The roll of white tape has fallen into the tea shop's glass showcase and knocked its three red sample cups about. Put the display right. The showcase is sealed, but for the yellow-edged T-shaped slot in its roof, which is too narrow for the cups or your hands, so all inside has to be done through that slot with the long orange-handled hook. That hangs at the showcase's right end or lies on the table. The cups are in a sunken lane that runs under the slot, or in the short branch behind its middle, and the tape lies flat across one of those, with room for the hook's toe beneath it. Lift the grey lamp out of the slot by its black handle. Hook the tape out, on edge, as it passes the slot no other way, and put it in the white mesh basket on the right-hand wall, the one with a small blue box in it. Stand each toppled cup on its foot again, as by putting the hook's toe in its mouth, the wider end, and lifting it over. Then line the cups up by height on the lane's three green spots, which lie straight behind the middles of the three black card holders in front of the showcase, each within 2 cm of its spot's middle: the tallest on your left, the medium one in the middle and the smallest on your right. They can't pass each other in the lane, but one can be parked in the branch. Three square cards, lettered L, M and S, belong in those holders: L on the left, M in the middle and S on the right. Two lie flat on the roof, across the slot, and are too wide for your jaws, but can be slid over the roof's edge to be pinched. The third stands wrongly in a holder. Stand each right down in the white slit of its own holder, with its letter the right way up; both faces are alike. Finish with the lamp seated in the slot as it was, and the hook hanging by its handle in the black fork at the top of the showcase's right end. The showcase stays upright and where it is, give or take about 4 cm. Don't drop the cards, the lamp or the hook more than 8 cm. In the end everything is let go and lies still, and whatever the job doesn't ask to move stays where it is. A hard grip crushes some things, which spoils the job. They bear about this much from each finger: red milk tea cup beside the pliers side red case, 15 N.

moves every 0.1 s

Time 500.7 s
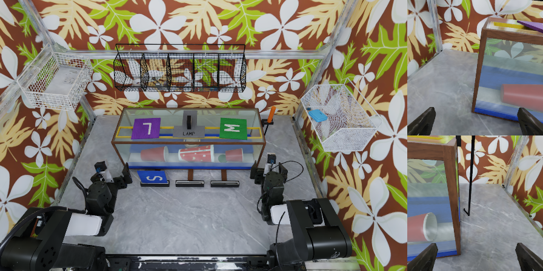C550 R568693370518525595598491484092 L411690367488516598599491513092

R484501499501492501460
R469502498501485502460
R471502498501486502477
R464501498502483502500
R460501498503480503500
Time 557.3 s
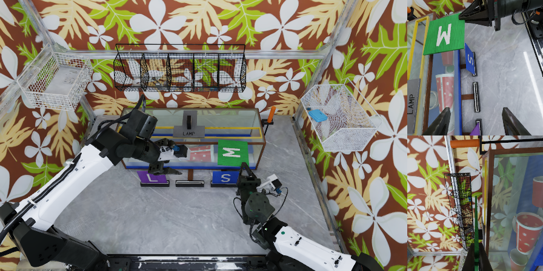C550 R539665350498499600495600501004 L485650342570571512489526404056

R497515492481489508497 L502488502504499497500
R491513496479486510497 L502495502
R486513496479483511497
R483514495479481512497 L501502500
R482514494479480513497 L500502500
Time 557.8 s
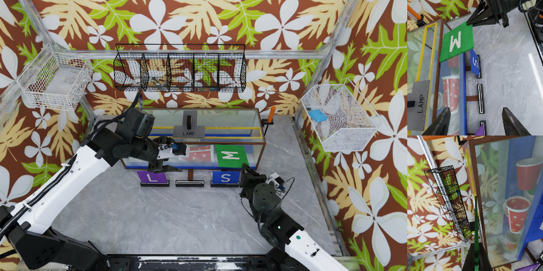C550 R538665350483518597484597480004 L485648343571569514491530405056

R482510493480480515497 L500502500
R480505492481480516497 L500502500
R479502491481479516497 L500502500
R478501491481479516497 L500502500
R479500490482479516497 L500502500
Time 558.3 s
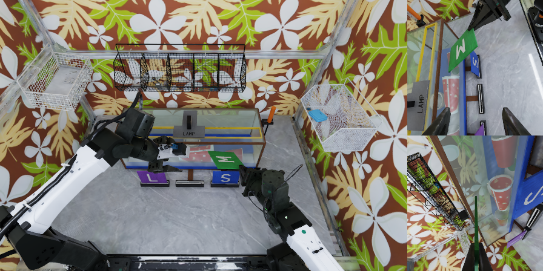C550 R535668350461534585476586454004 L485648343571569514491530405056

R478499489482479517497 L500502500
R478497488483479517497 L500502500
R478495488484479517497 L500502500
R479493488484479517497 L500502500
R480492488484480517497 L500502500
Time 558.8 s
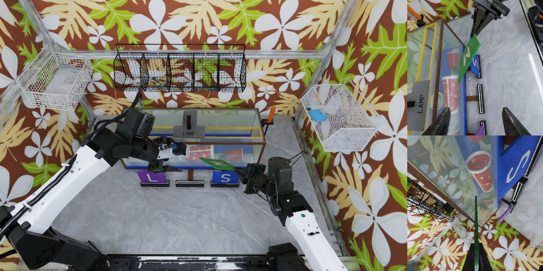C550 R530670349438543565474568431004 L485648343571569514491530405056

R481490488484480517497 L500502500
R481490487485480517497
R482491487484480517497
R483491487484480517497
R483490487484480517497
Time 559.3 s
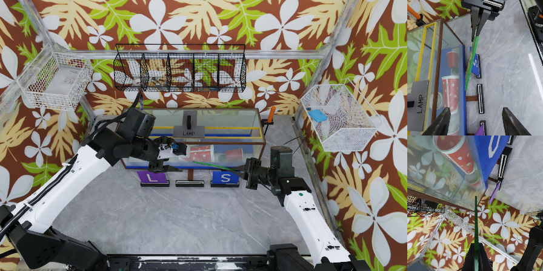C550 R526669348419541542479546414004 L485648343571569514491529405056

R484489487485480517497
R485489486485480517497
R489490486489485513497
R492491487494490509497
R495492488497494506497
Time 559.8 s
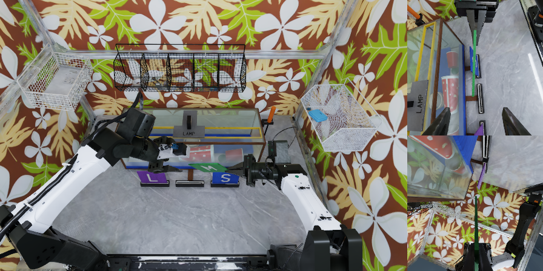C550 R522669347409534523488531406004 L485648343571569514491529405056

R497492492498496505497
R498493493499497504497
R498493495499498503497
R498494496
R499495498
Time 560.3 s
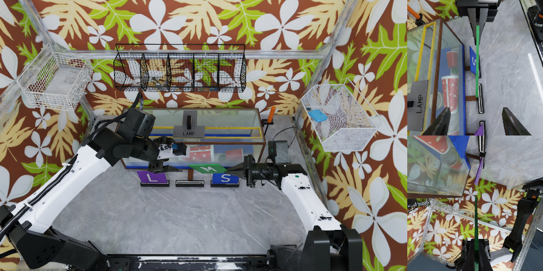C550 R521668345407532520490530405004 L485648343571569514491529405056

R499497498
R500498499
hold
hold
hold
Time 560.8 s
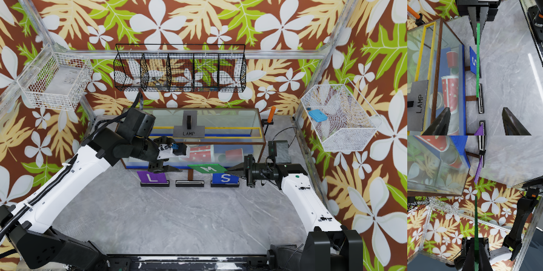C550 R521667345407531520490530405004 L485648343571569514491529405056

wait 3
L507508500
L513517502
L518522504
L519523506
L518519509
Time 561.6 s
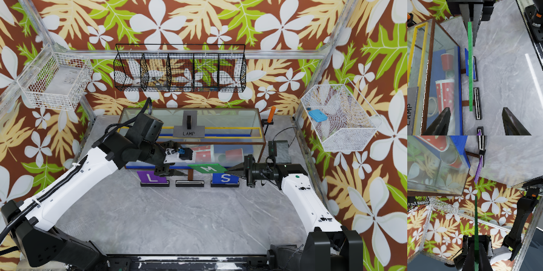C550 R521667345407531520490530405004 L490654342571569511488527405056

L512511509502498499500
L510509509502497499500
L508509509502497500500
L509511508502497500500
L508513507501497501500
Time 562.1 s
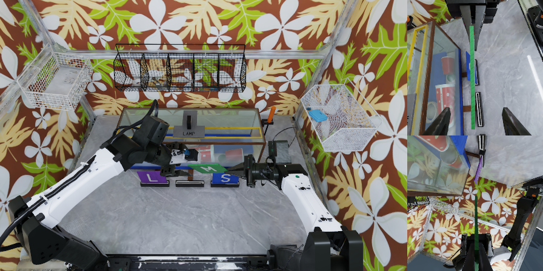C550 R521667345407531520490530405004 L494656343572568511488528405056

L508513507501497501500
L508512507501497501500
L507511507501497501500
L504509506501497501500
L502508506501497501500
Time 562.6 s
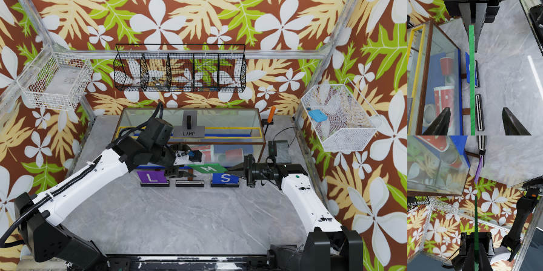C550 R521667345407531520490530405004 L496658344572568511488528405056

L501507505
L500507505
L500507505
L500506504
L500505504
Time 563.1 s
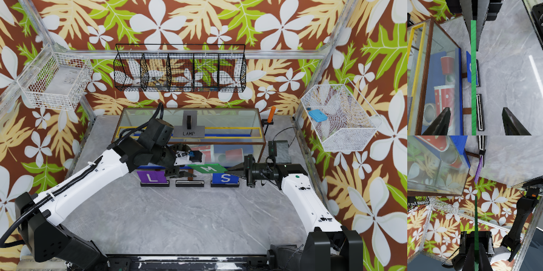C550 R521667345407531520490530405004 L496659344572569513489529405056

L501503503
L501502502
hold
hold
hold
hold
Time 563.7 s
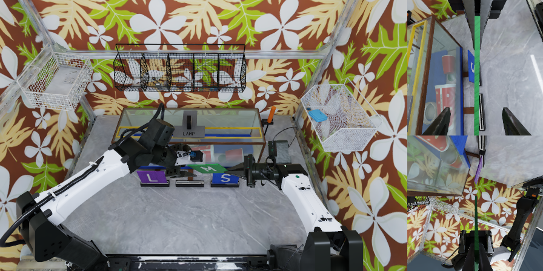C550 R521667345407531520490530405004 L496660345571569514490529405057

L500500499500501500460
L500500499500501500460
L500500499500501500462
L500500499500501500483
hold
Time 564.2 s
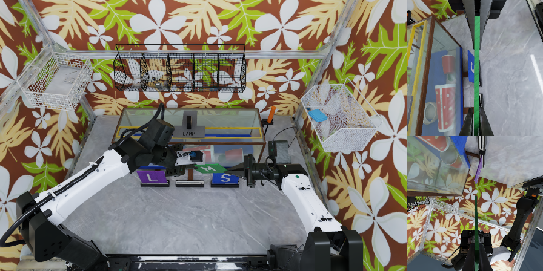C550 R521667345407531520490530405004 L496660345571569514490529405004

hold
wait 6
R500500500500500500540
R500500500500500500540
R500500500500500500527
L499498499
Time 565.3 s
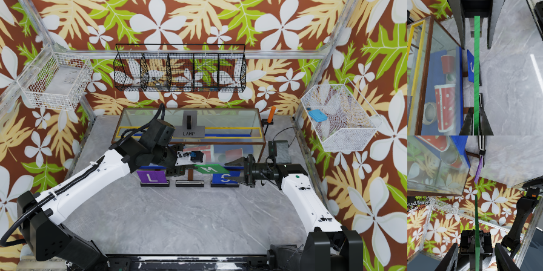C550 R521667345407531520490530405043 L496660345571569513489529405004

L499498499
L500498499
L500498499
R514496497 L500498500
R528491494 L499498500
R529490492 L500498500
R523493490499497497500 L500498499
R517497488498496494500 L500498500
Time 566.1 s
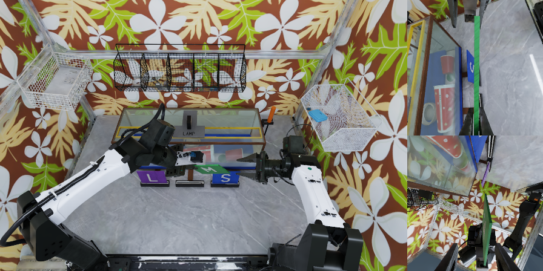C550 R532663347409534525487534407043 L496660345571569513489529405004

R512498494499496490500 L491511500497498503497
R510501499500498486500 L483524499495496507497
R506506501500498484500 L477536498492495510497
R506508504500499483500 L473539505491494511497
R507509507500500483500 L471537513492493511497
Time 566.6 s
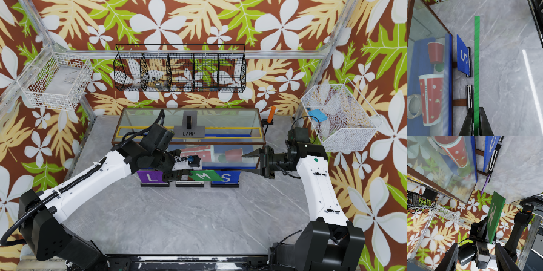C550 R537659349416548528494542409043 L491669344565575509491520402004

R506509508500500483500 L472538518493493512497
R507509509500501482500 L474543522492494513497
R507509509501501482500 L475544525492495514497
R507508510501501482500 L475541527492496513497
R509508512501502480500 L476535530494496512497
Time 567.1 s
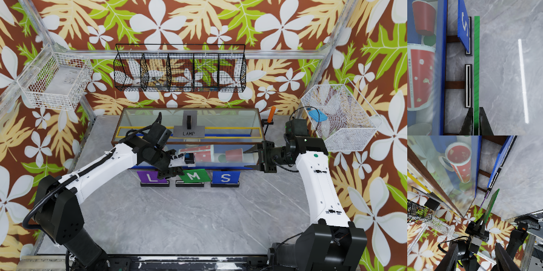C550 R539659353429562532502547412043 L482684353554584504497507400004

R510508515502502477500 L479530532495497511497
R509509511500502482500 L484521524497498509497
R510509512500503481500 L489520514497500507497
R512510513501504478500 L492520504496500506497
R512507516503503475500 L494515502497500505497
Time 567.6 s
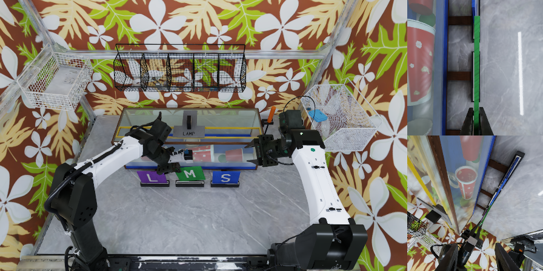C550 R541658358446576537513551415043 L478692359549587500498501400004

R514507518504504473500 L495511503498500504497
R517507520504504473500 L495506503499500504497
R518508520504505472500 L495504503500500503497
R518507521505505471500 L495504503500500503497
R518505520506504471500 L495505503500499503497
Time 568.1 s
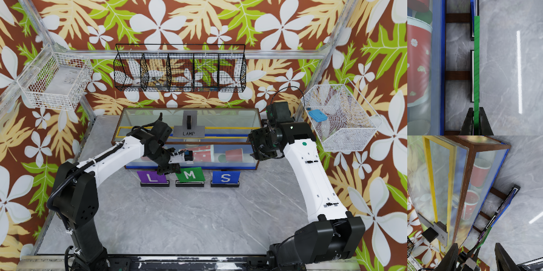C550 R544658365472585545526551418043 L478693359548588499497500400004

R519503522506504470500 L495504503500499503497
R520502523507504470500 L496503502
R520502524507504470500 L498501501
R521502523508504470500
R521499524508504469500
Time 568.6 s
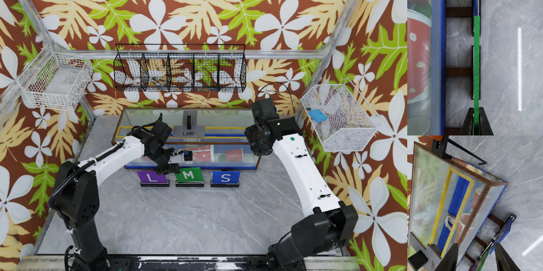C550 R549658371501585552540548421043 L477694360545589500498500400004

R520497525509504469500
R519496525509504469500
R519496525509504469500
R519495524509504469500
R519496524508504469500
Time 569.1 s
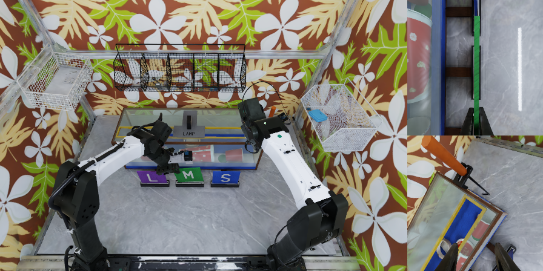C550 R553655379528574561552541425043 L477694360545589500498500400004

R519497523508504468500
R518500522507504468500
R518501521507505467500
R516499521507505468500
R516498521507505468500
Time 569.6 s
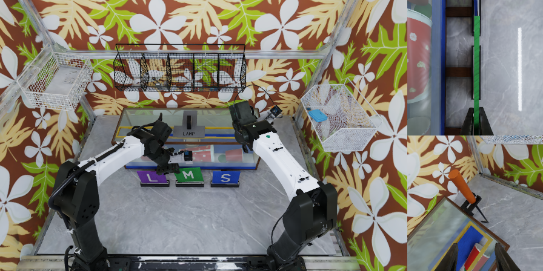C550 R558654387552555566562530427043 L477694360545589500498500400004

R515496521508505468500
R514495520508505468500
R512494520508505469500
R508494515506504477500
R507494513506504479500
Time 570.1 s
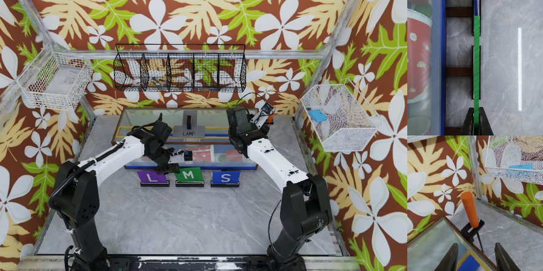C550 R562653394566530569568515428043 L477694360545589500498500400004

R507494512506504480500
R507497511505504480500
R504499508503504485500
R505498507504504487500
R506498506504504488500
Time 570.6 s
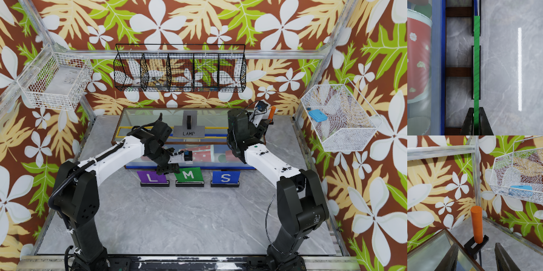C550 R562651397570513570570507429043 L477694360545589500498500400004

R508501507503504487500
R507504508503504486500
R505504506502504488500
R503503502501503492500
R502502499501502496500
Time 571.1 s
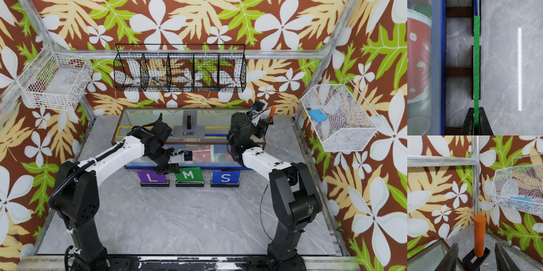C550 R564650400572501569569501427043 L477694360545589500498500400004

R502504498
R502507498
R502510498498502498500
R502510498498502499500
R501508500
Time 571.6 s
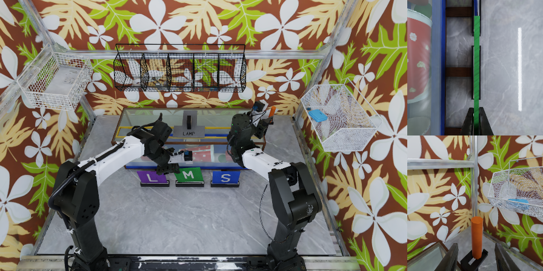C550 R564650400574500568568501426043 L477694360545589500498500400004

R500506500
R500503500
hold
hold
hold
L500500501
L500500502
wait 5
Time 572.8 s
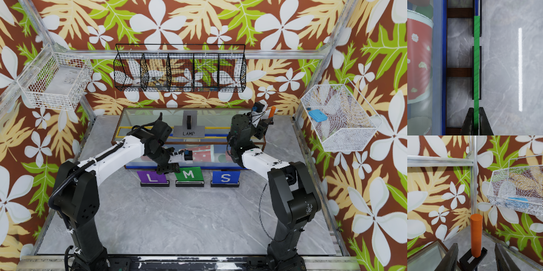C550 R564651400574500567567500426043 L477694360546589500498501400004

hold
hold
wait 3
L499502499499500500497
L499505499498500501497
L500507499
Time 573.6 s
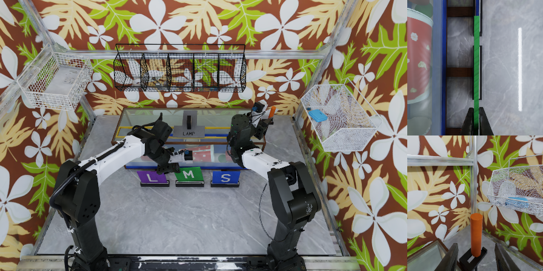C550 R564651400574500567567500426043 L477695361545589499498500400004

L500509499497501501497
L500508498
L500507498498500501497
L500504498
L500503498
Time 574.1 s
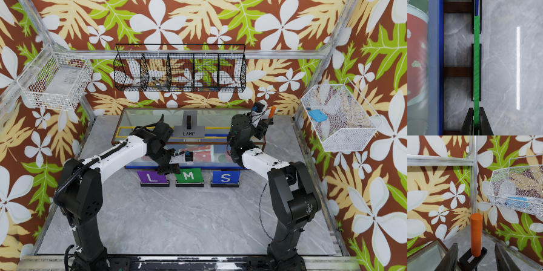C550 R564651400574500567567500426043 L477697361544590497498498400004

L500503498
L500503498
L500503498
L500502498
L500502498
L500502498
L500502498
L500502498
L499502498
L499502498
L500502499
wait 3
L495502499
L491502499501500499497
L488501499
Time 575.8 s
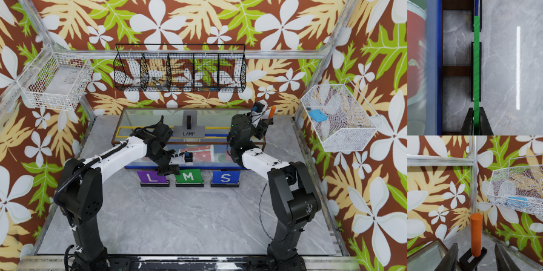C550 R564651400574500567567500426043 L476699361544590497499498400004

L486498500501501500497
L492493500501501502497
L495493500502501506497
L498495500502500509497
L500496500502500511497
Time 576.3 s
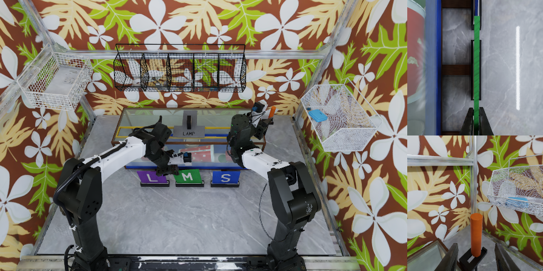C550 R564651400574500567567500426043 L476699361544590497498498400004

L498498501502500510497
L499501502501499509497
L500501502501499508497
L501501502501499507497
L501500502501499506497
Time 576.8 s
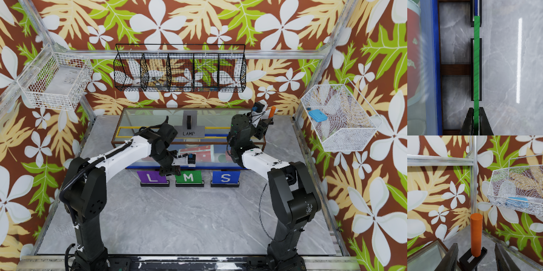C550 R564651400574500567567500426043 L477700361537593497498498400004

L502499502501499504497
L501499502501499503497
L501499502
L501498502
L500499501
hold
L500499501
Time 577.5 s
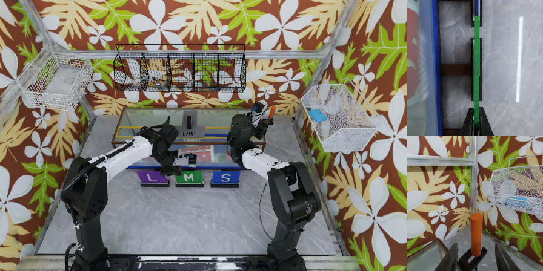C550 R564651400574500567567500426043 L477700361536593498498498400004

L500498502
L500498502
L500498502
L499498501
L499498502
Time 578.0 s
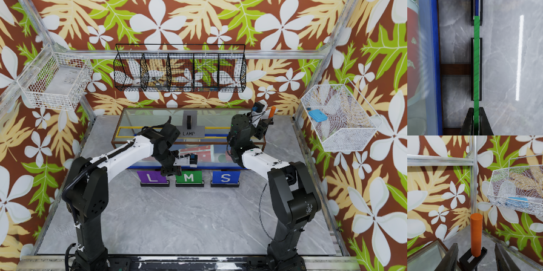C550 R564651400574500567567500426043 L477700361534594498498498400004

L500498502
L500498501
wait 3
L499499501500500500540
L499499501500500500540
L500499500500500500540
L500500500500500500515
L500501499500500500508
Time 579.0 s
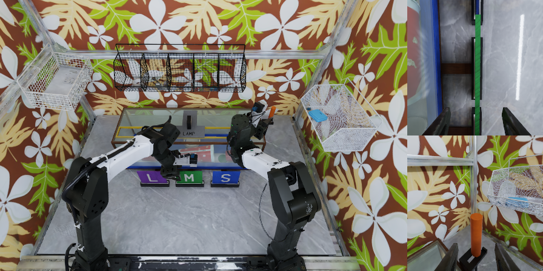C550 R564651400574500567567500426043 L477700361534594498498499400056

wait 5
L494485499
L488469499
L489458501502495498500
L492451503505491495500
L497453503507484493500
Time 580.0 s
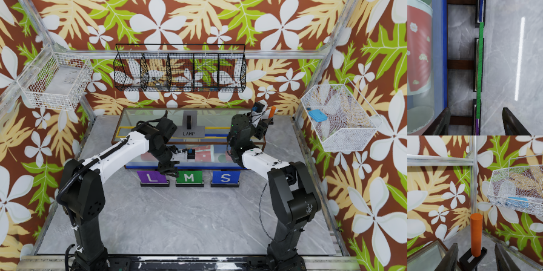C550 R564651400574500567567500426043 L476691361535594501503500400056

L502456505508479491500
L505462508509476490500
L507468511509474490500
L509470514510474490500
L511470518511473489500
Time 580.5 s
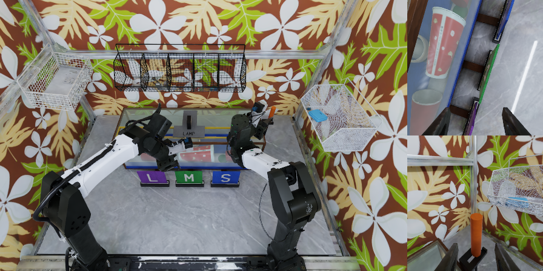C550 R564651400574500567567500426043 L477680363540589520531507405056

L510469520512472488500
L509468522513472488500
L509468524513472488500
L509467525514472488500
L508469527514471487500
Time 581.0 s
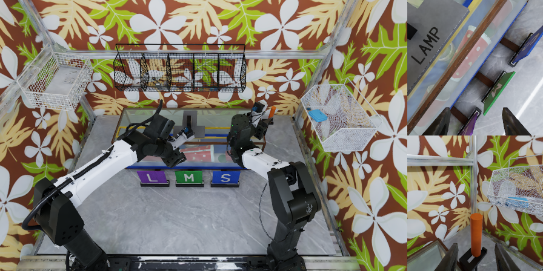C550 R564651400574500567567500426043 L480673369539582541559512420056

L506469527514471487500
L506469528514471487500
L505468530515471487500
L505469531515471486500
L506470533515470486500
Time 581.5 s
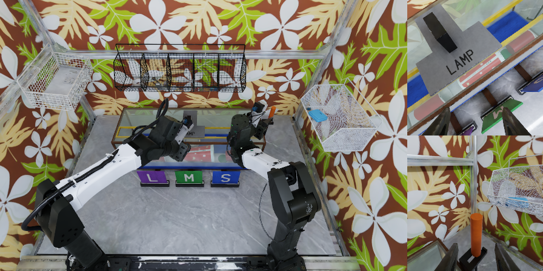C550 R564651400574500567567500426043 L483667376531572562582512444056

L507472536515470486500
L508474538515470487500
L506477536514472488500
L504478533514474489500
L502479529513477490500
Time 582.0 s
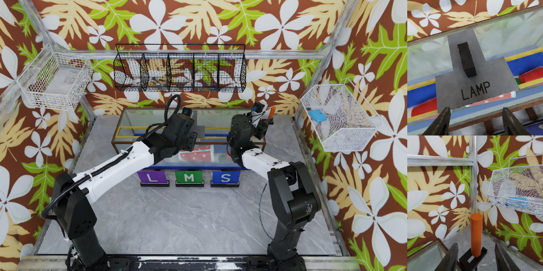C550 R564651400574500567567500426043 L486663386516562577596508473056

L501480525512481491500
L501482521510484492500
L501484519509486493500
L503485517509488493500
L503487516508489494500
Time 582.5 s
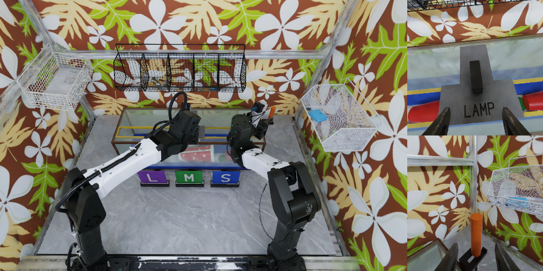C550 R564651400574500567567500426043 L486661392507556582599503489056

L503488515508489495500
L503488513507491496500
L502489509506493497500
L501491506505495497500
L500491505505497498500
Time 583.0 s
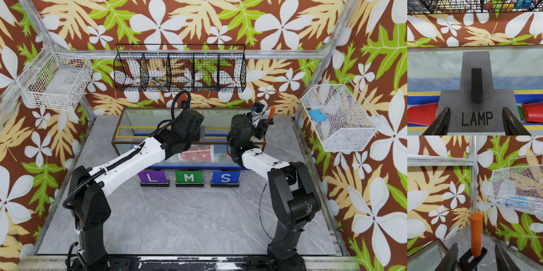C550 R564651400574500567567500426043 L486660394503554584600501496056

L501492505504497498500
L501492505504498499500
L501493505504498499500
L502494504503499499500
L502497503
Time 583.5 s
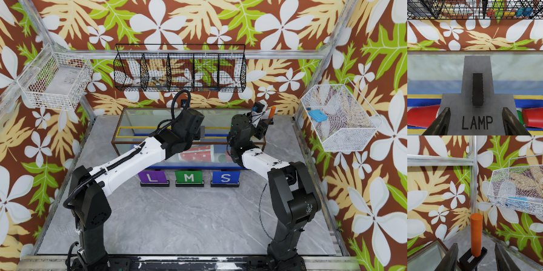C550 R564651400574500567567500426043 L486658395502551586600500498056

L502498501
hold
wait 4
L500506507
L500511514
L500514519
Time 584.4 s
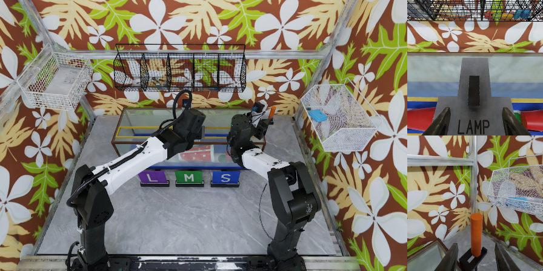C550 R564651400574500567567500426043 L488659397502550587600500498056

L500515519
L498510516
L498506514
L500504512
L500504511
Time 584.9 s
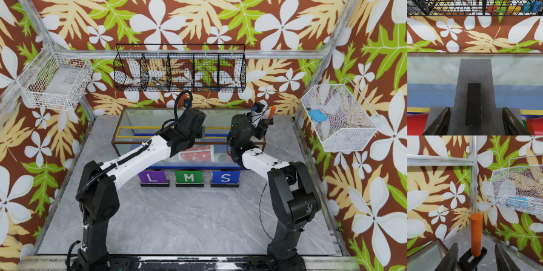C550 R564651400574500567567500426043 L487663402501550587600500499057

L500504509
L500505508
L500505509
L499506509
L499507509
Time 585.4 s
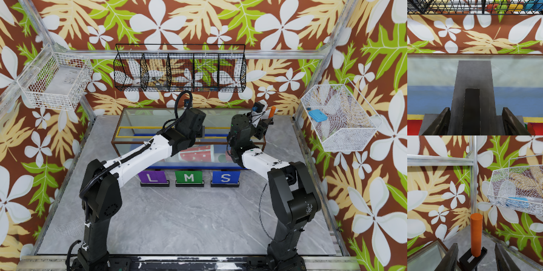C550 R564651400574500567567500426043 L488665404501550587600500499057

L498505507
L499503505
L499501503
L499501503
L499501503
L499501503
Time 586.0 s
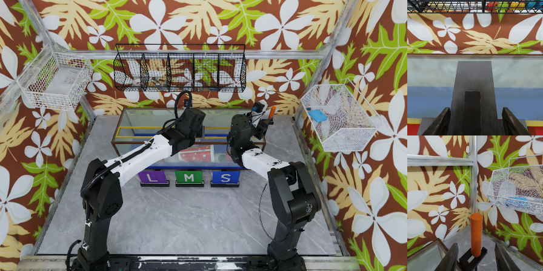C550 R564651400574500567567500426043 L488666405502550587600500498057

L499501502
hold
hold
hold
hold
